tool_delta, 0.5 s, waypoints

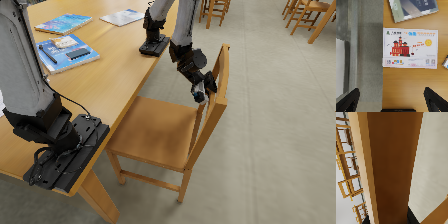R 216 468 558, 77 60 -22, -58 80 14, 34. L -508 80 262, -44 89 13, 26 -1 97, 95. Camera 391, 3 72 69, 100 -3 0

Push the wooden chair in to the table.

R522535480493507504494
